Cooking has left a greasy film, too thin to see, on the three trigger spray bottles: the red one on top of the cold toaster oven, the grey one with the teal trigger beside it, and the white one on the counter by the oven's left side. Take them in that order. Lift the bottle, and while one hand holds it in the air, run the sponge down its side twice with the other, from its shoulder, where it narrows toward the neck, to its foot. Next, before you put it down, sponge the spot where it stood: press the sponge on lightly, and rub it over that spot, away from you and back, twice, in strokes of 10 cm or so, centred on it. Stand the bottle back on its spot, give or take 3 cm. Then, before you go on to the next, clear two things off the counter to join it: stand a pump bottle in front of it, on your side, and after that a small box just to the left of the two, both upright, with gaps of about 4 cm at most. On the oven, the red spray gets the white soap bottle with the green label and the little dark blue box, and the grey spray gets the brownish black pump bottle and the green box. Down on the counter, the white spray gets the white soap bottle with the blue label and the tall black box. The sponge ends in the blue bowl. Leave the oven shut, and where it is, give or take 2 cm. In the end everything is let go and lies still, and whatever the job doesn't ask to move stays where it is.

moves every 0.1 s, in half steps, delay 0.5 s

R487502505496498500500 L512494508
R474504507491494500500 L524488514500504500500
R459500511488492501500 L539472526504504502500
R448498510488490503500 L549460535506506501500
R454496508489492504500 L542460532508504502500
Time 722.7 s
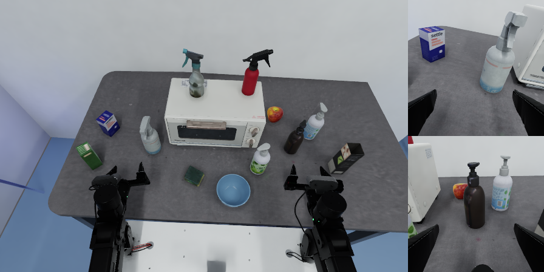C556 R588683342508518598600501491092 L429684344499524597599485505091

R454498504491490505500 L542458532509504500500
R446500500492486503500 L551460532506504501500
R439502497490484502500 L557458534507506499500
R461498499495490502500 L537468525507502499500
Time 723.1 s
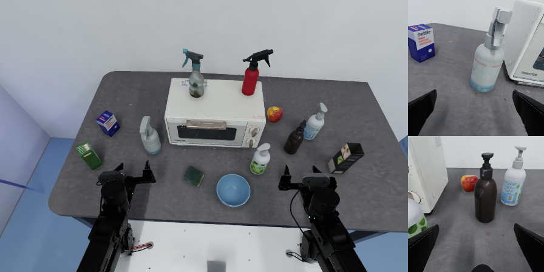C556 R578685343500529596600499501092 L439681349505526596599487499091

R462498497495490502500 L538466523507504499500
R447500494493486501500 L549464526506506501500
R436500491490482502500 L561458530506508501500
R460498496495488502500 L539470521504504500500
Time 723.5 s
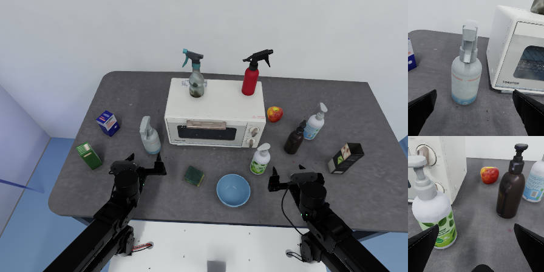C556 R568687343490536593599500511092 L448676354509524597599489494091

R462498497495488502500 L539470521504504500500
R447502494493482501500 L550468525505506503500
R434502490493478501500 L562460528505510503500
R454498493496486503500 L540470519505506503500
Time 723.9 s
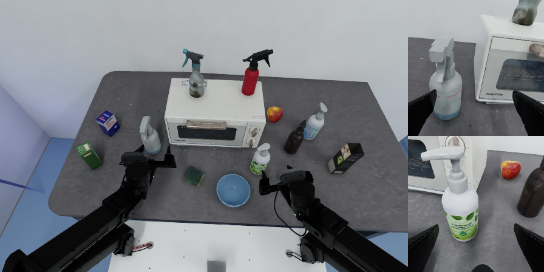C556 R557688341480542589597500523092 L458669359514521597599489488091

R457498497496486503500 L541474520505506503495
R449500500496482500500 L551472527505508503495
R438502499494476499500 L562464533505512503500
R458498499496484500500 L543474521504510502500
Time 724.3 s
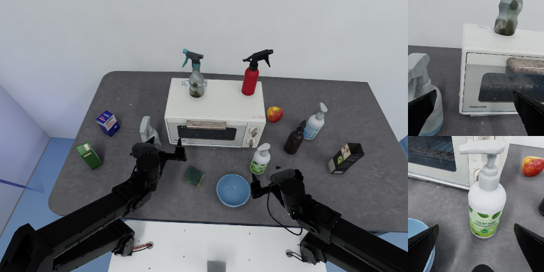C556 R548690339470546583594499534092 L468663364519519596598490483091

R459498502496484500500 L545482522504512502500
R451502505496480498500 L557480530505514503500
R442504505495474497500 L570476534505516503500
R459500502497482501500 L549482524505512503500
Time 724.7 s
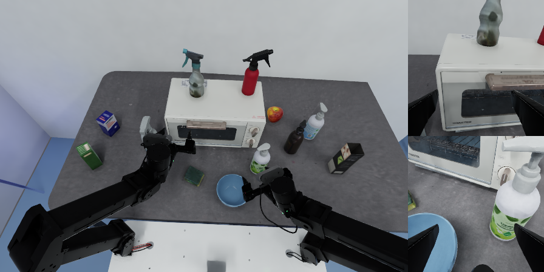C556 R541691339463550578590499543092 L476659369523517596597492478087

R460500505498482499500 L546486525505512503500
R452504508497480496500 L557484534505516503500
R443504508495474497500 L567482540505518503500
R462500506498482499500 L545488526504512502500
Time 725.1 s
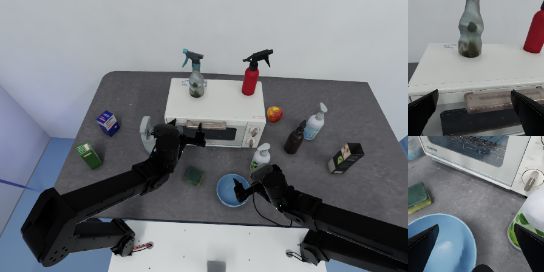C556 R532693339455554571584500554092 L486655374530515594595494470087

R460502505498482499500 L545490526504512502495
R452506508497480496500 L557488534503516504495
R443506508495476496500 L567488540503520504500
R460502505496482498500 L545496526500514504500
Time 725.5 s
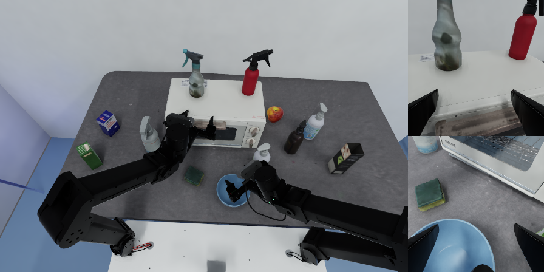C556 R524694340447558562576500565092 L497652381539513591592496461087

R459506502497482496500 L545498526497512505500
R451510500496478494500 L555494534499514506500
R445510502496476494500 L562494537499516506500
R461508499495482496500 L546504525497512505500
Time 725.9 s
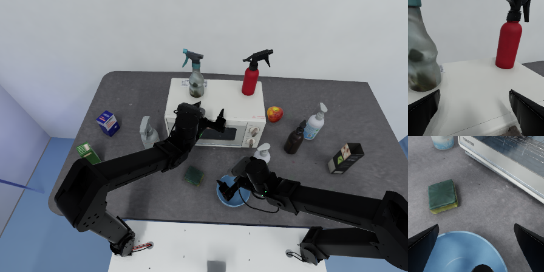C556 R516695342443561555569499573092 L506648387547511588588497453083

R468508498497484496500 L539504521497510505500
R468508498497484496500 L538502523497510505500
R468508498497486496500 L537502520497510505500
R472508498497488496500 L530506517497508505500
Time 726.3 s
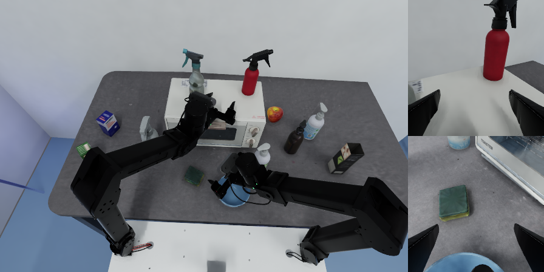C556 R507696343438563546558499581092 L516645394554512583584499445083

R479508498497490496500 L524508514497506505500
R486506497496492498500 L515510510498504504500
R488506497496494498500 L514510507498504504500
R488506497496494498500 L515508510498504504500
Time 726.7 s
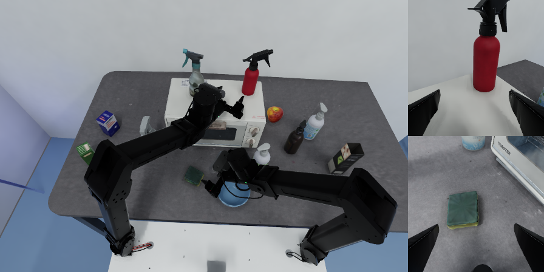C556 R502697344435565540552499585092 L522644397558513580581500441083

R487506498498494499500 L517506511498504504500
R486506497498494499500 L517508511498504504500
R484506497498494499500 L518508509498504504500
R486504497498494499500 L514510507
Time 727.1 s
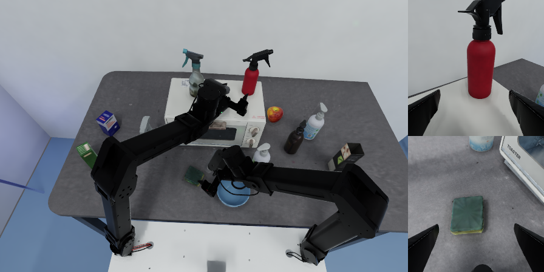C556 R499697344435566537548499588092 L525643399561514578579500439083

R493504496 L509512504
R495504496 L507514504
R497506496 L505512503
R496504498 L506512501
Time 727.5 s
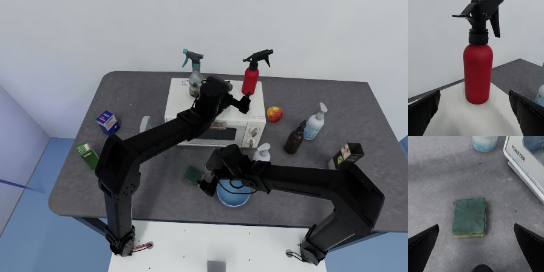C556 R497698344434566535546499589092 L527642401562515577578501437083

R496504498 L505512503
R496502498 L505510503
L504508500
L503504499
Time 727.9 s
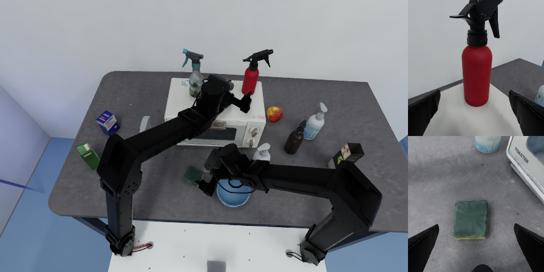C556 R497698344434567534545499589092 L528642401562515577578501437083

hold
hold
hold
hold
hold
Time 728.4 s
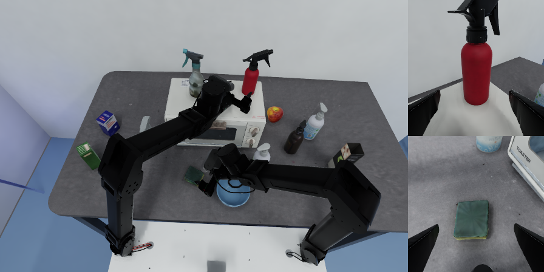C556 R496698344434567533544499590092 L528643401562516577577501437083

R490516506 L512504512
R480530510498496499500 L523508527
R471538515 L532512536
R464538518502494501500 L534514539
R463540520 L534512539
R464540518 L534514539
R471530513 L527512531
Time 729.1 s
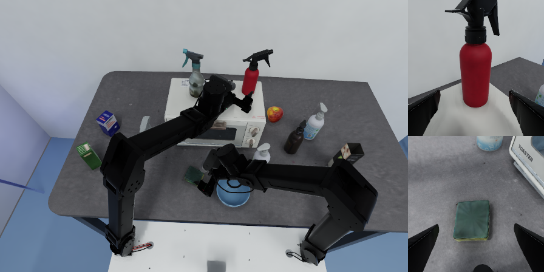C556 R494703345434568531543500590092 L532644405562515577577501437083

R480520510 L520512523
R489508508503502504460 L510506512499502502460
R497504505502502501460 L503504504499502502460
R503504504500502500460 L499502502499500502460
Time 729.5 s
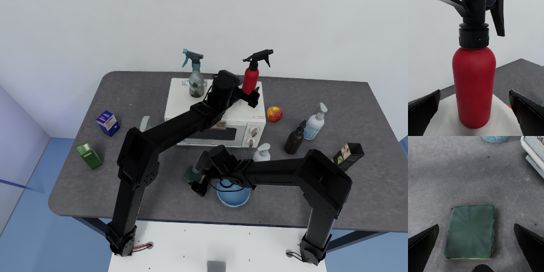C556 R488711348434569530541500591092 L538646413563515577577501437083

R503504504501504498460 L496502503500498500460
R503504504501502498460 L496502503500498500460
R503504504501502498460 L499502502500500500460
R504504502500502500460
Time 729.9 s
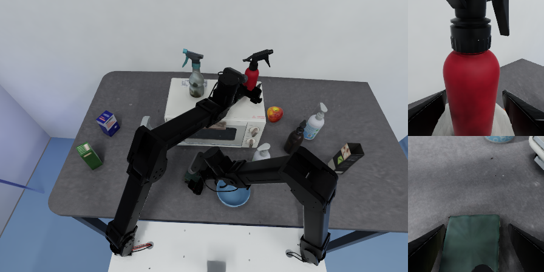C556 R485713348432567530540500592055 L541647415563516576577502436048

R504488502 L497486501
R503472499 L497472501
R512442499 L495454496500502500490
R517416502502500505490 L495442487501506498490
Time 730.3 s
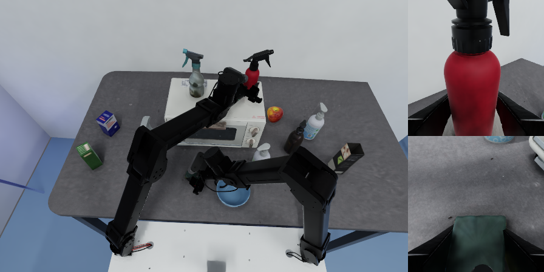C556 R485713348432567530540500591052 L541647415563516576577502436048

R526420502503498508490 L495456488
R530440499503496508490 L496472494
R529460496502496505490 L499488497
R522468495503494504490 L501492498
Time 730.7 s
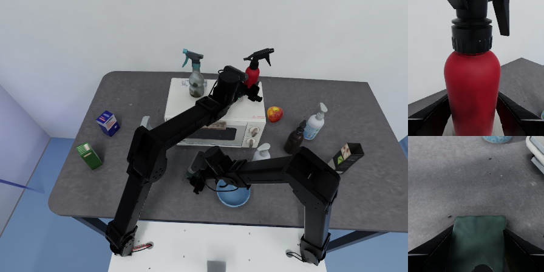C556 R486709348433568531541500591052 L540644415563517576577502436048

R513474495501496503490 L500490500
R512478495500496504490 L501490498
R512480495 L500490500
R511480496 L500492500
